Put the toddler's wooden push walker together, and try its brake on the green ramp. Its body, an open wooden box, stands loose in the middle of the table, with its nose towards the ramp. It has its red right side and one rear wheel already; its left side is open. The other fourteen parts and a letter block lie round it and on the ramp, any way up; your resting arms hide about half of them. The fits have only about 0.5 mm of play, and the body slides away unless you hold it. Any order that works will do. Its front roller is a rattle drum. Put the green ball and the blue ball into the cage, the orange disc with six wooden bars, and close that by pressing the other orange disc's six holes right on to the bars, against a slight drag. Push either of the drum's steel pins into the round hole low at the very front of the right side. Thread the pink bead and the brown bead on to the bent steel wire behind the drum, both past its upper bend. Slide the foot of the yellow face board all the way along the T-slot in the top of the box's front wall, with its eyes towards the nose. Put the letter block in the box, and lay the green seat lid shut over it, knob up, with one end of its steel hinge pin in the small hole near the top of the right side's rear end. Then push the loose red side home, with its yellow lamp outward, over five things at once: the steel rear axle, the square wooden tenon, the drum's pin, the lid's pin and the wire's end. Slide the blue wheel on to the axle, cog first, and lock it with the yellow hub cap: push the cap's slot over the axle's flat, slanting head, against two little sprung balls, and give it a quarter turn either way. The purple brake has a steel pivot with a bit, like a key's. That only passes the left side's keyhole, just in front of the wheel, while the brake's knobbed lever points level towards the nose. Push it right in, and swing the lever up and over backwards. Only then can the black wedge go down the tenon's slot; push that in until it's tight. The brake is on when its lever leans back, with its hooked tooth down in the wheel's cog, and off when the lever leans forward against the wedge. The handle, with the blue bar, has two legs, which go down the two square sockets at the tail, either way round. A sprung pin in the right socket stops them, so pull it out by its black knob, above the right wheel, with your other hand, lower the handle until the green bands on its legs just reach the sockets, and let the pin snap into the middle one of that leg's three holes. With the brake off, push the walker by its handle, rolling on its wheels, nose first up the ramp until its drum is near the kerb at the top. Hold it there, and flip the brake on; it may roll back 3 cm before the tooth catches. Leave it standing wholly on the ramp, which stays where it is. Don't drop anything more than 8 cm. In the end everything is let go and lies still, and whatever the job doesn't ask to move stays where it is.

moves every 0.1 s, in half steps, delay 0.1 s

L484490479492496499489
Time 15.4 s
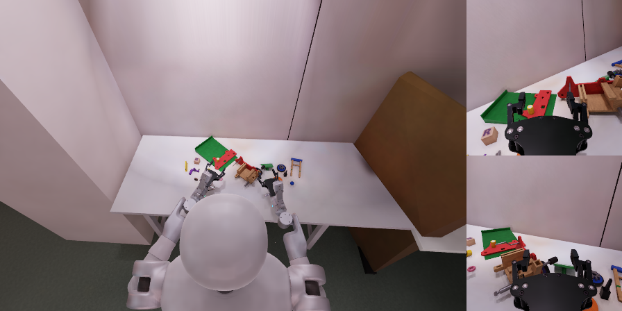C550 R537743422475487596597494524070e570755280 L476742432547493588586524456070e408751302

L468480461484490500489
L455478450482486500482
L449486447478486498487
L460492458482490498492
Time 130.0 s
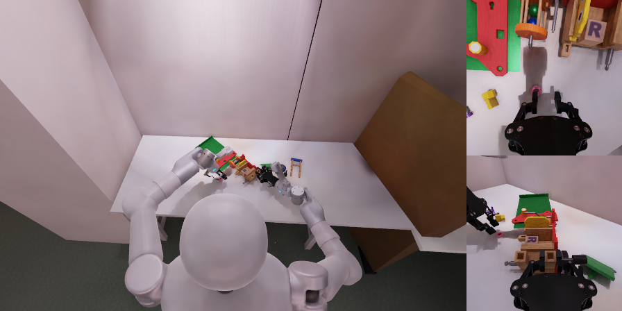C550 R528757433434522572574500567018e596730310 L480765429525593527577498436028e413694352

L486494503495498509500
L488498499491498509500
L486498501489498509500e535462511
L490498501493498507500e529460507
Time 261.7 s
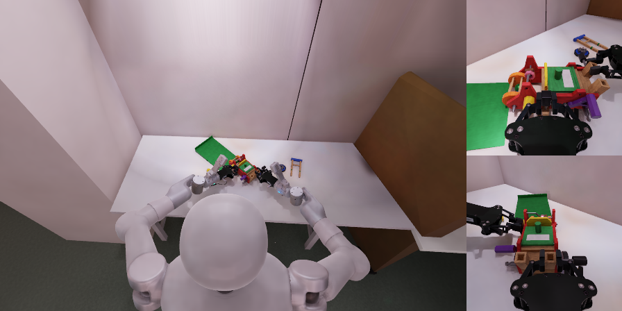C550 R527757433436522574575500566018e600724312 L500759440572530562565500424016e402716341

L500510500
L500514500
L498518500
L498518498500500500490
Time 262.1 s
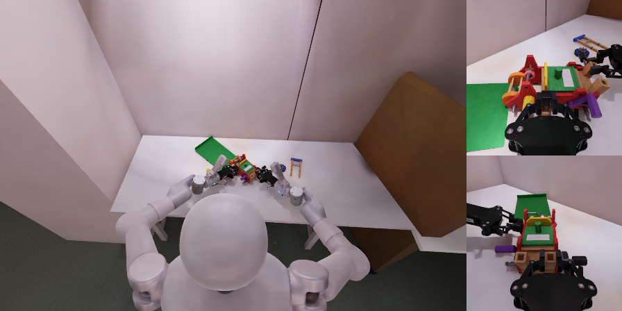C550 R527757433436522574576500565018e600724312 L500759440572530562565501424016e402717341

L498520498502500498490
L498520498
L498520498500500498490
L498518498502500498490
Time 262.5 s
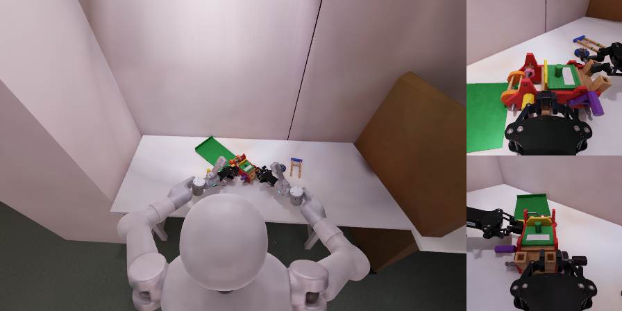C550 R528757433436522574576500565018e600724312 L500761440573527563565501424016e403718341

L498520498502500498490
L498516498
L498514498
L498514498
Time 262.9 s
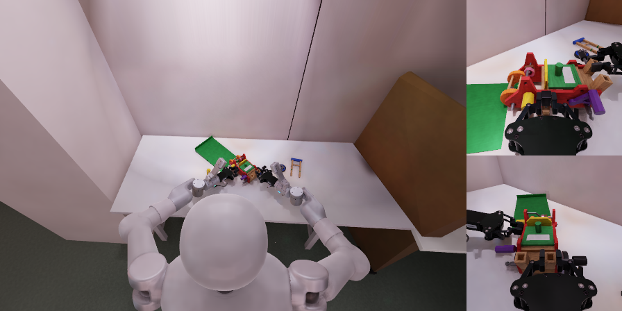C550 R528757433436522574576500565018e600724312 L500762440574524563565501424016e404719340

L498514496
L498514496
L498514496
L498514496
L498514496
L498514496
L498514496
L498514496
L498514496
L498514496
L498514496
L498514496
L498508496
L498504496
L498504496
L498506498
L498506498
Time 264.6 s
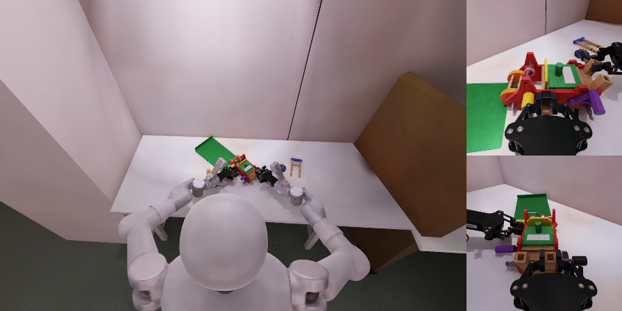C550 R527757433436522574576500565018e600724312 L500762440574524563565501424016e404719340

L498506498
L498506498
L498506498
L500506498
L500504498
L500504498
L500504498
L498504498
L500504498
L500504500
L500504500500500500514
L500504500500500500506
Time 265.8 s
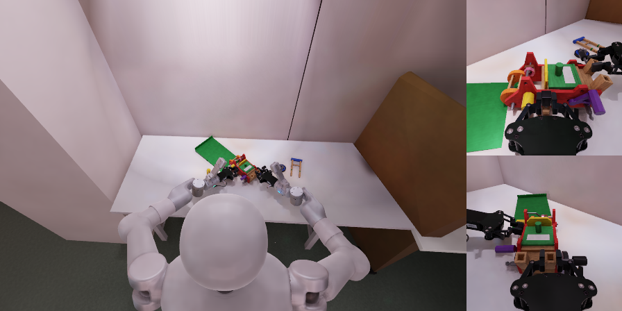C550 R527757433436522574576500566018e600724312 L500762440574525563565501424016e404719340

hold
hold
L502496500
L502496500
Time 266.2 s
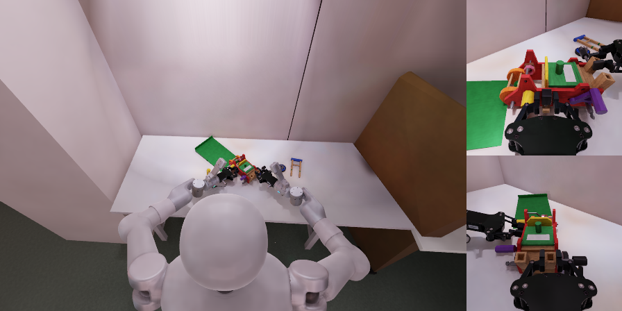C550 R527757433436522574575500566019e600724312 L500763440573525563565500424021e403719340

L502496500
L502496500
hold
L482490484
L462484465
L463482469511500509500
L478482478520500516500
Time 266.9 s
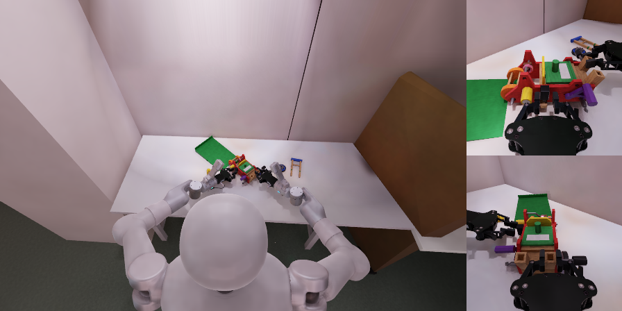C550 R527757433436521574575500566018e600724312 L496761436573525563565503424021e399718338

L498478480526504520500
L503478486530504521500
L505480485532502521500
L504482483530502521500
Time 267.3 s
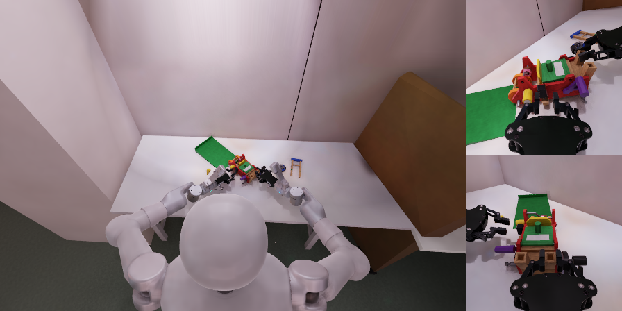C550 R527757433436521574575500566018e600724312 L496757432571522567561527426021e394716336

L504486483530504521500
L505488485530504521500
L504492483530502521500
L504492483530502521500
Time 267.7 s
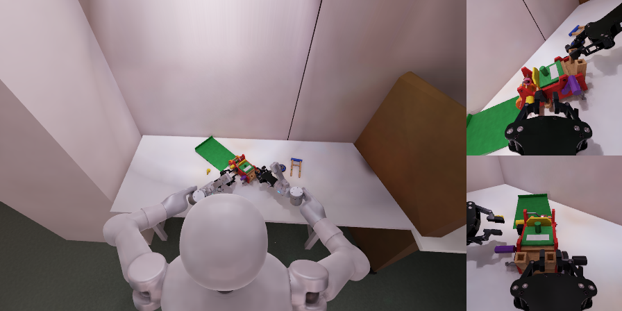C550 R527757433436521574575500566018e600724312 L497755429570517569553552433021e393714336

L506496483530504521500
L504498483530502521500
L504502483530502521500e500506496
L508502481530504521500e502508498
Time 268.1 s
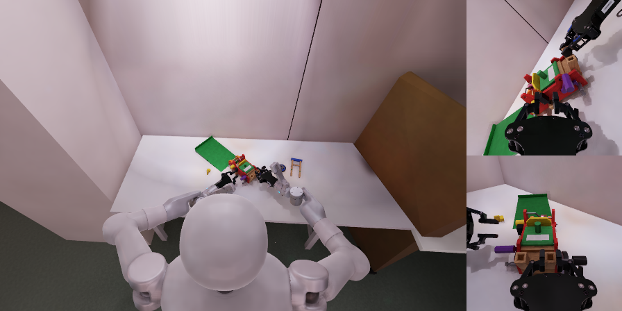C550 R527757433436521574575500566018e600724312 L499754425569512571542574447021e393713336

L506508483528502521500
L508510481528502521500
L508512481530504521500
L508512483530504521500
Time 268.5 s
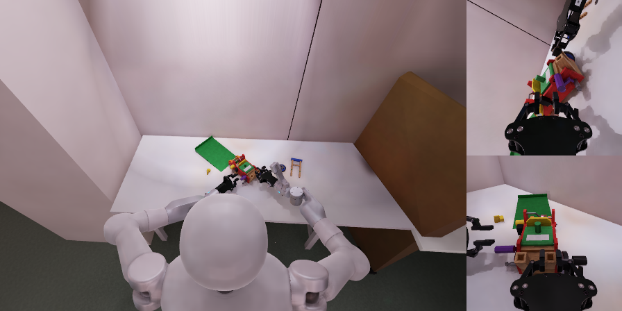C550 R527757433436521574575500566018e600724312 L501755421570506571526591467021e394715337

L501510494517500512500
L502508496513500509500
L500508496517500512500
L501512494517502514500
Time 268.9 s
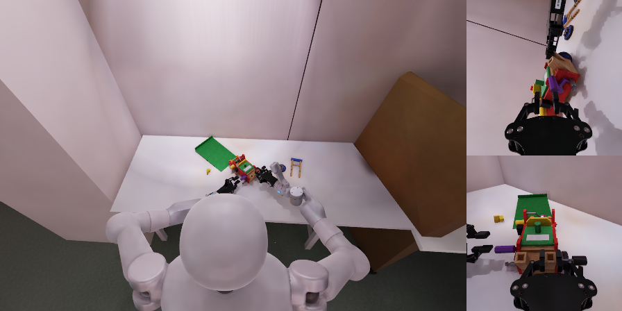C550 R527757433436521574575500566018e600724312 L502756419570503571518596478021e395715337

L500508496511500509500
L500508498513500509500
L502508496517502510500
L500510498511500509500
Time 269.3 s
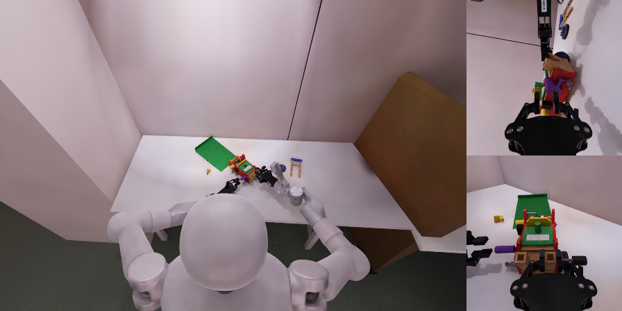C550 R527757433436521574575500566018e600724312 L503758418571501571510599488021e397715338

L496506500
hold
hold
hold
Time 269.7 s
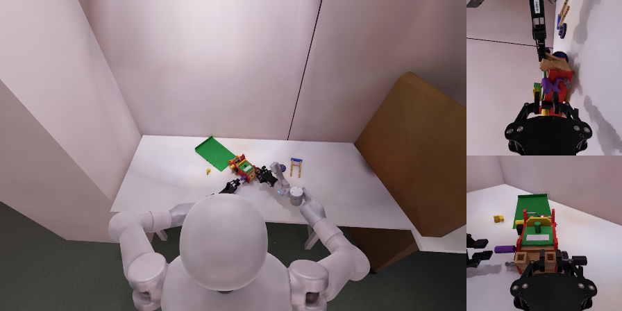C550 R527757433436521574575500566018e600724312 L503759417571501571508599491021e398716339

L511500511504498504500
L524500522509498507500
L528500521509500505500
L520500520506500503500
L516498517
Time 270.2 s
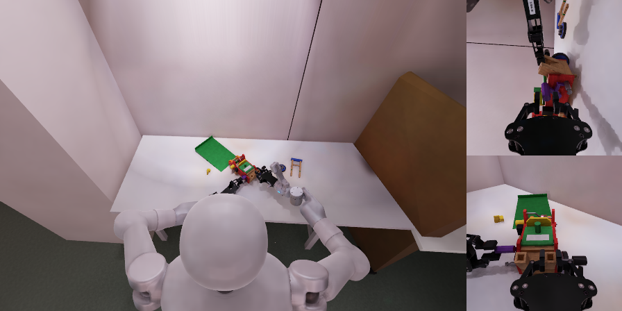C550 R527757433436521574575500566018e600724312 L506760420570500571504600496021e402717340

L514498515
L507498511500498500495
L501496506500498500495
L500496504500500500494
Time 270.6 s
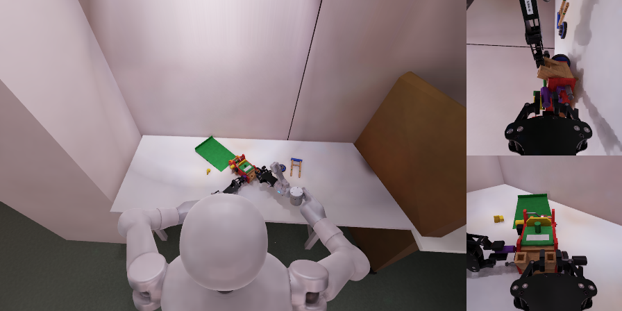C550 R527757433436521574575500566018e600724312 L509760422570500572504600497019e404717342

L500498502500500500494
L498498504500500500494
L498498502500500500494
L498498502500500500495
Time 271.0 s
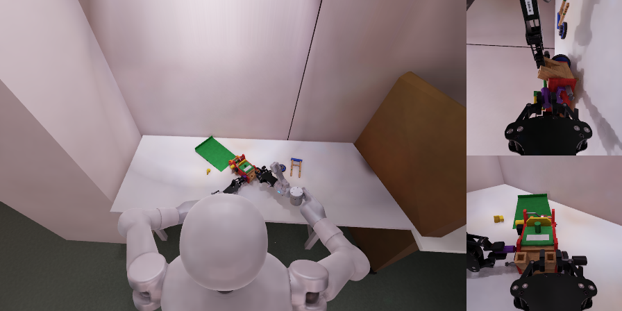C550 R527757433436521574575500566018e600724312 L509760422570500571504600497015e404717342

L498498502500500500495
L496498504493500493507
L495496507485500487500
L491496507478500482500
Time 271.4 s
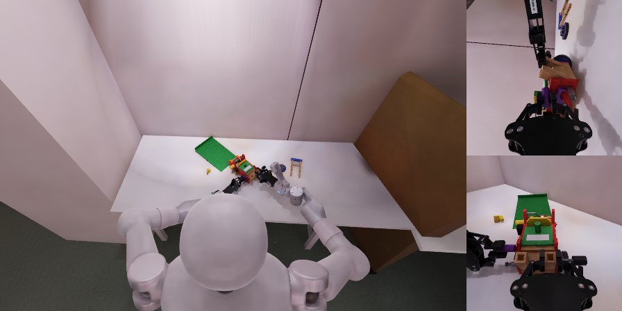C550 R527757433436521574575500566018e600724312 L509759423570500571507600493014e404717342

L491494507474498476500
L489496509472498477500
L489498507472500477500
L489498507472500477500
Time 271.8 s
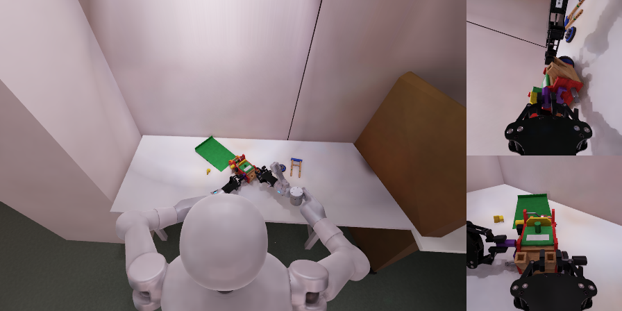C550 R527757433436521574575500566018e600724312 L507757425570503571525593472014e402718340

L489498509472500477500
L489500509472500477500
L489502509474500476500
L489502509474500476500
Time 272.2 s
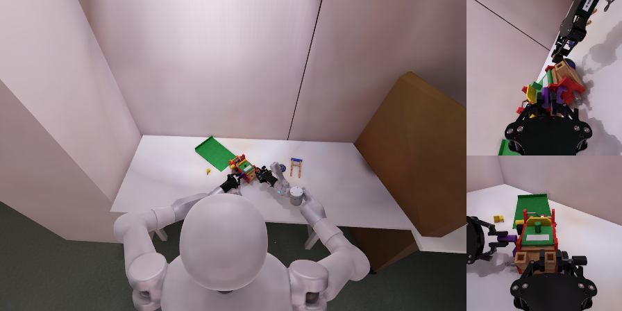C550 R527757433436521574575500566018e600724312 L506757427571505570539581456014e400718339

L489502509472500477500
L489504509472500477500
L489504509474500476500e497518486
L489506509474500476500e499520486
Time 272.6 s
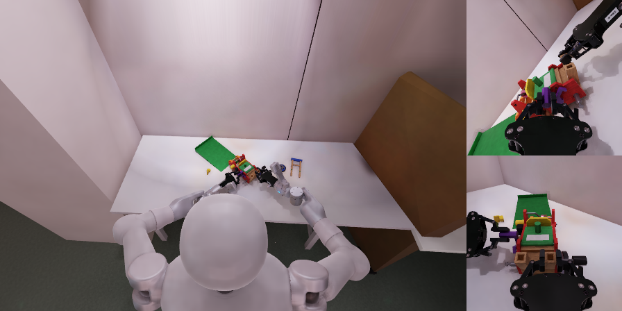C550 R527757433436521574575500566018e600724312 L504757429572506569551562441014e400720337

L489506509471498475500
L491508509472498477500
L491508507474500476500
L491510507474500476500
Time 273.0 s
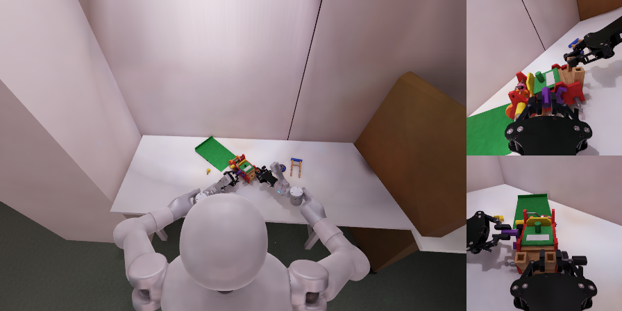C550 R527757433436521574575500566018e600724312 L502757431573507568560539430014e400723336

L491510509472500477500
L493510509472500477500
L493512507474500476500
L494512505478500480500
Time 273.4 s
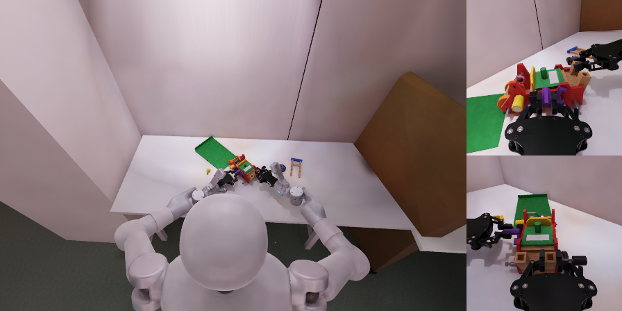C550 R527757433436521574575500566018e600724312 L500759432575508566565510425014e400725335

L494510505480500484500
L498506502489500491514
L500504500498500498509
L502504498500500500505
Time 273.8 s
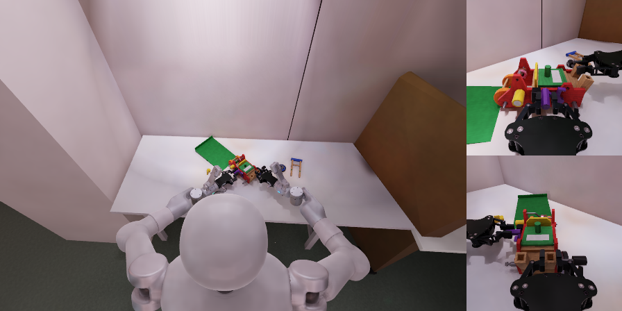C550 R527757433436521574575500566018e600724312 L500760433576508565565499424020e401726334

hold
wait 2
L491500491
L483498486
L478500484
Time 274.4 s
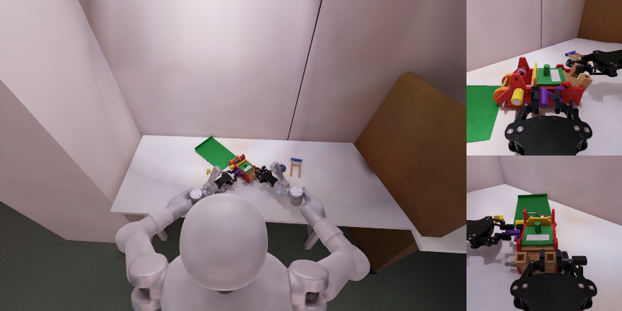C550 R527757433436521574575500566018e600724312 L498760432576508565565499424023e400726333

L487500489
L489500491
L491498489
L487500489
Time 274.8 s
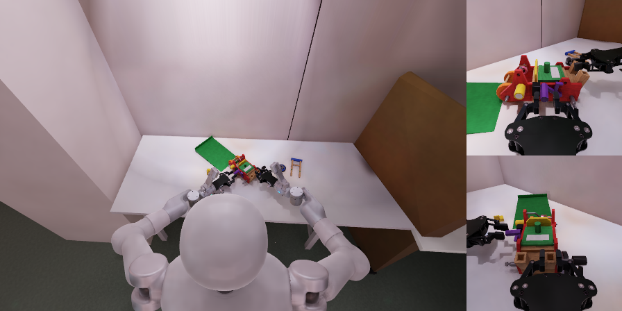C550 R527757433436521574575500566018e600724312 L496759430576508565565499424023e397725332

L489500489
L487500489
L493498491
L496500496
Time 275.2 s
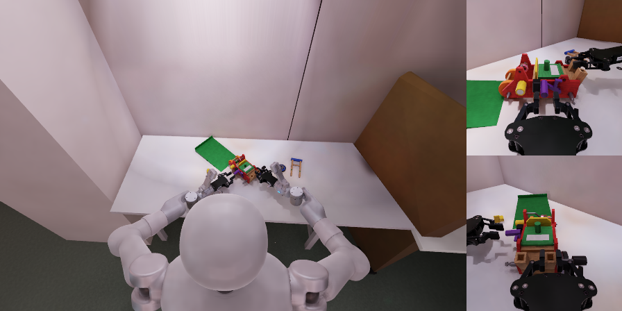C550 R527757433436521574575500566018e600724312 L494759428576508565565499424023e395725330

hold
hold
hold
R500502498 L488488481496506498514
R498502496504500500490 L474474464494512497514
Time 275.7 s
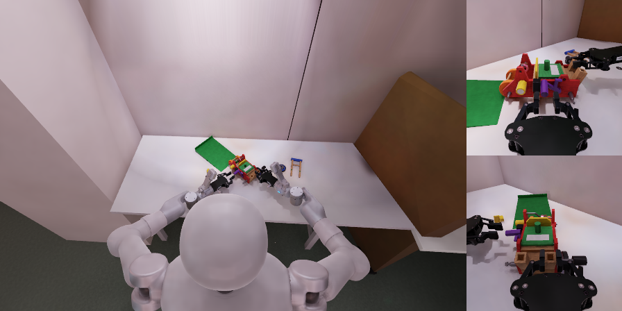C550 R527757433436521574575500566018e600724312 L494759426577508563564497423027e392724329

R498502496 L462464458493514495523
R497502494506500499490 L459458456493516495515
R497502494 L466464463494512497509
R498502496502500500514 L464462465496512496513
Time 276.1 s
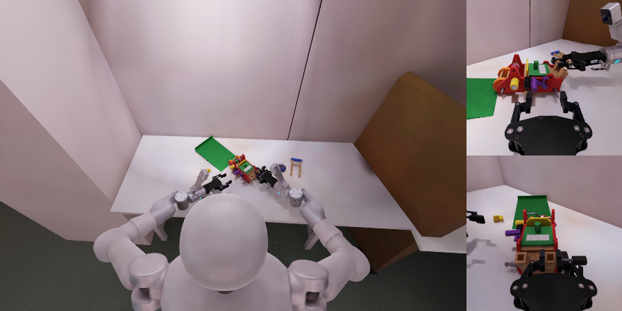C550 R527757432436519575576497565018e600725312 L487753418583508555556491418048e385719324

R498502498500500500513 L465458455493514495512
R498502498500498500510 L464464465493510495508
R510498483 L466464463495512494507
R523494470 L463460455493516495506
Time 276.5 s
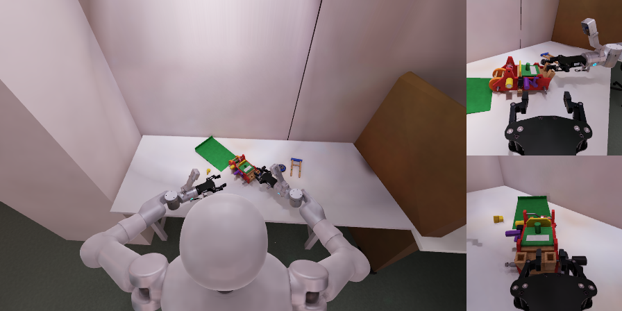C550 R527756432436519575576497565030e600724311 L481746410588507547547485413061e378714319

R525496471 L466466465494512497500
R535504485491504495512 L471470471496510496500
R546506494485508491512 L475470468496512496500
R559506512481512488519 L482480484498506498500
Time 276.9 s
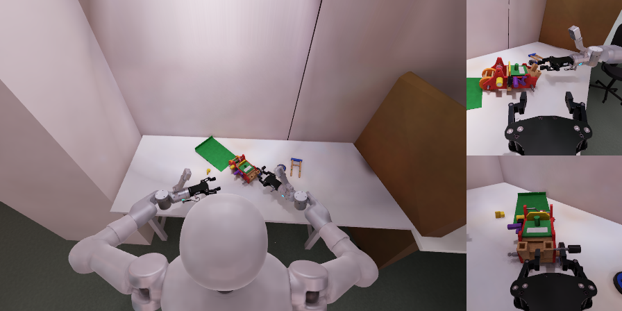C550 R533757427438523575577498564037e604722307 L475740402592506538538479410065e373709314

R565510528477512486512 L494490497
R542502522487508491507 L502496500
R543502524487508491512
R553514527479512488511
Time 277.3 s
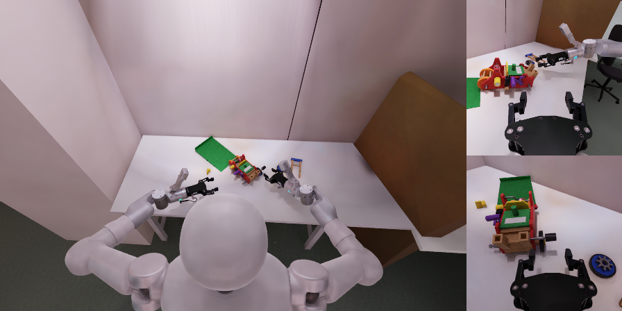C550 R544759431446538575581500559053e606718308 L473738400593506536537479409065e372708313

R543504524485508491507
R539504524485508491509
R549516525479510488508
R541506524485508491505
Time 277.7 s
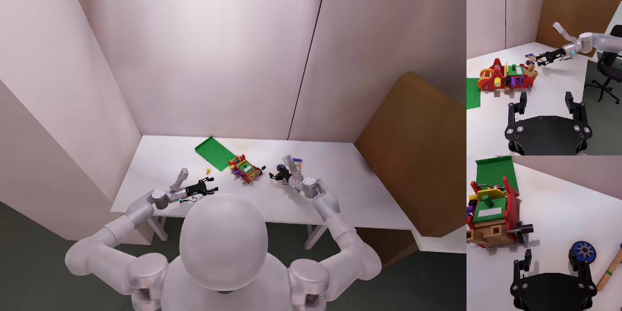C550 R554762436455552572585501552067e606715312 L473738400593506536537479409065e372708313

R534502521489506491500
R532508517487506491500
R528506517487506493500
R521504514489506495500
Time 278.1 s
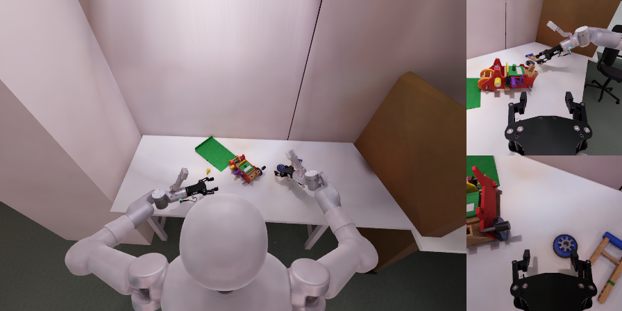C550 R562763440462562569588501547069e604713317 L473738400593506536537479409065e372708313

R515502509494504497500
R511504507494502497500
R511506507494502497500
R511502507494502497500
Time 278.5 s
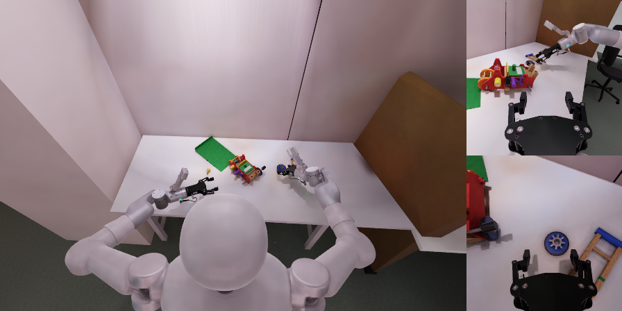C550 R566764442466566567590501545069e602711320 L473738400593506536537479409065e372708313

R511504505494502497500
R511504507494502497500
R507504505
hold
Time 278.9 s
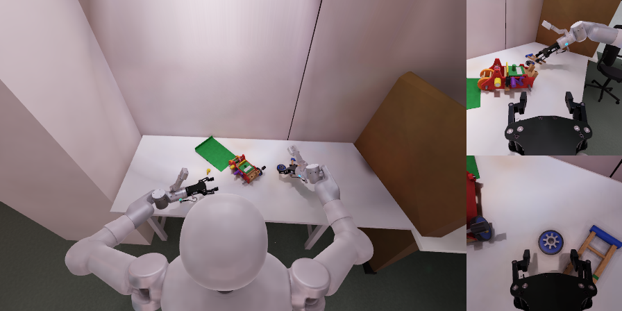C550 R568765443469570565590500543069e601710322 L474738400593506536537479409065e372708313

hold
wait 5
R495512511
R492524521
R488524521500502498500
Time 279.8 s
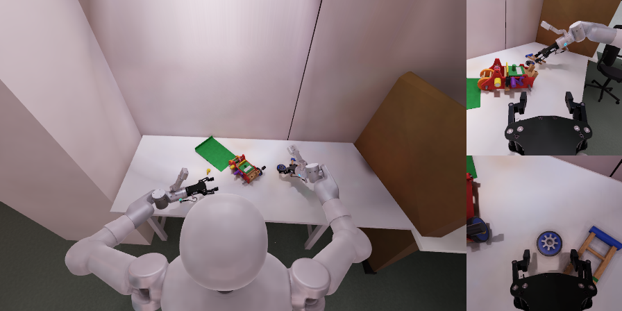C550 R568766445469570564590500543069e599710324 L474738400593506536537479409065e372708313

R491514515
R493510513
R497512512
R495512511
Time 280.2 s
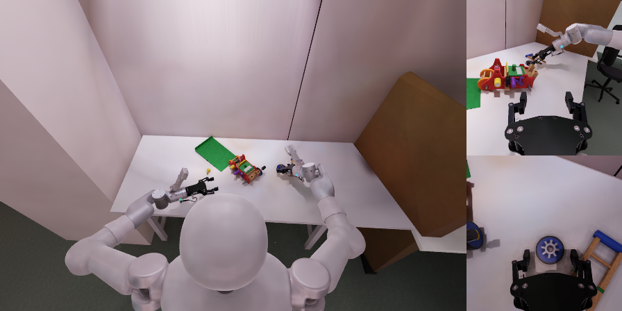C550 R567770448470570565591500542069e596712327 L474738400593506536537479409065e372708313

R495510509
R495508509
R495508509
R495508511
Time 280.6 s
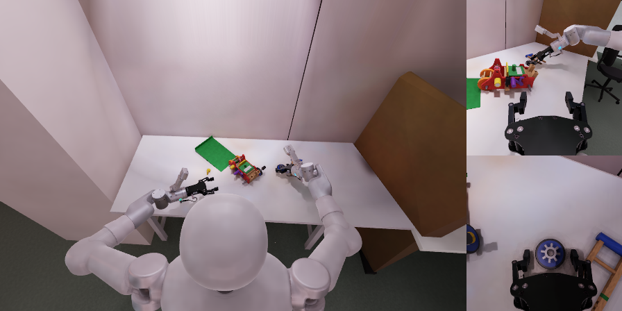C550 R566772450470570565591500542069e593712329 L474738400593506536537479409065e372708313

R497506506
hold
hold
R500500500500500500473
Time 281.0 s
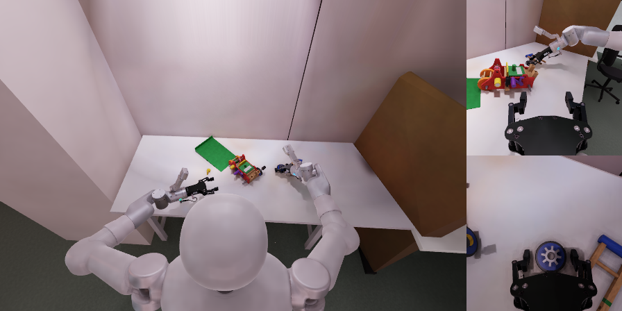C550 R565773450470570564591500542069e592712330 L474738400593506536537479409065e372708313

R500500500500500500473
R500500500500500500482
R500500500500500500490
R500500500500500500490
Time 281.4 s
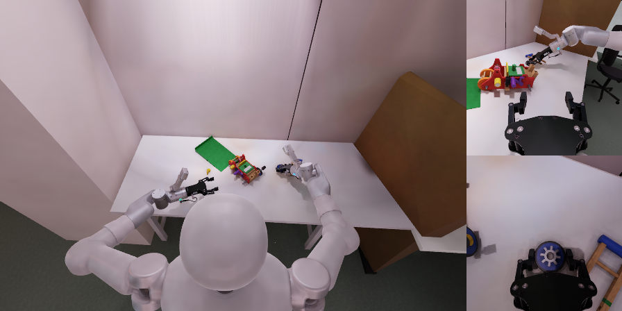C550 R565773450470570564591500542054e592712330 L474738400593506536537479409065e372708313

R500500500500500500490
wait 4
R500476500 L527502509
R500452500 L554504521
R502456504 L544502514
R487456493499498512490 L542504514
R470450481494496521490 L549508523
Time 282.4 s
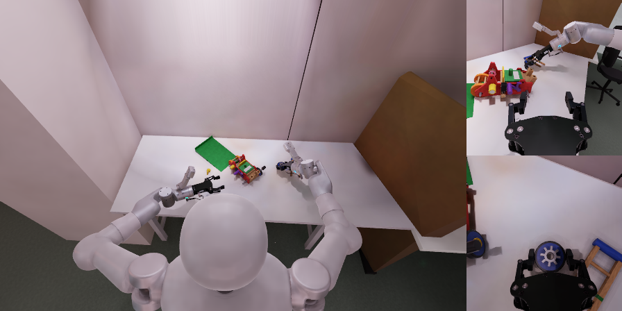C550 R564766450469570564590501543054e594710330 L481738403593506536537479409065e376711318

R462440478494496525490 L539504512
R455442476495496527490 L513502505
R464456477494496523490 L496504502
R463460475494496523490 L498504502
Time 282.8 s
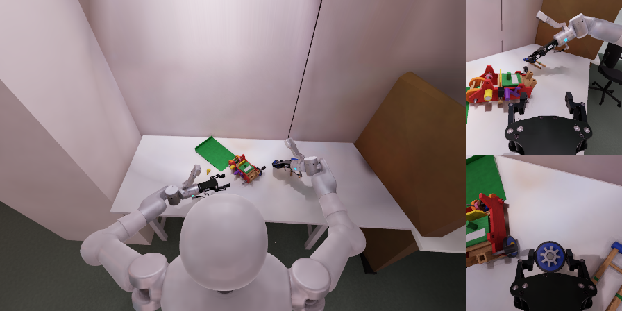C550 R556756445455567559587519545054e596709328 L487738405593505536536479409065e379713321

R455458472492496525490 L498504500
R461464476494496523490 L498504500
R459466474494496523490
R453466468493496527490
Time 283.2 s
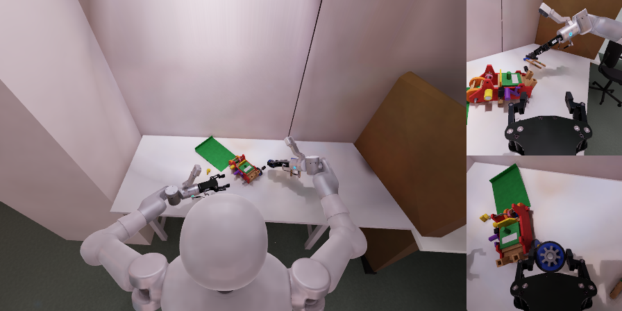C550 R547748440442561555581535546054e598710326 L487738405593506536536479409065e379713321

R459470474494496521490
R459476474492496521490
R451470469493494527490
R457478474494496523490
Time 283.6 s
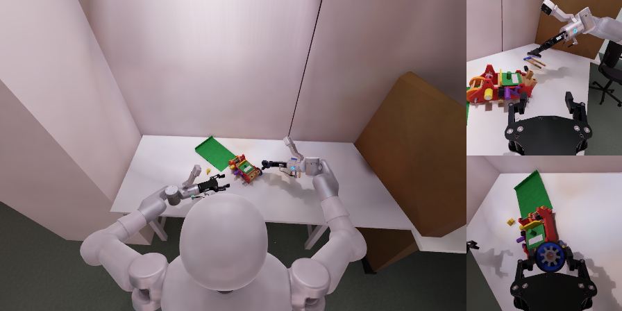C550 R537742434431552550572551547054e598712324 L487739405593506536536479409065e379713321

R455482472492496523490
R447480467491494527490
R457486472494494521490
R455490472494496523490
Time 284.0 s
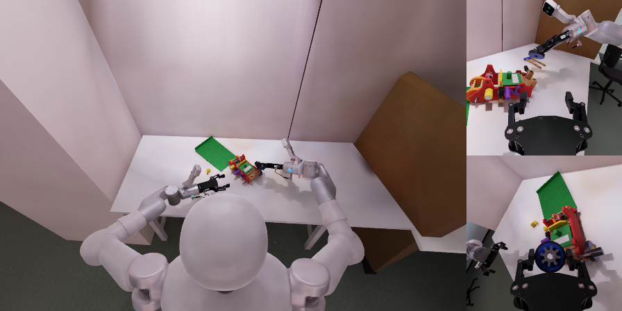C550 R528737429421542545560565546054e597716323 L487739405593506536536479409065e379713321

R445486467491496529490
R455492472492496521490e501510492
R457496472494494523490e501510492
R451496467493494527490
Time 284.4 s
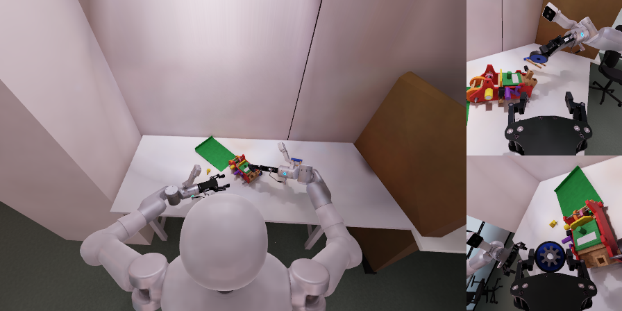C550 R518735423413530540547577544054e596720321 L487739405593506536537479409065e379713321

R459502474492496521490
R457504474492496523490
R451500471493496529490
R459506472494494521490
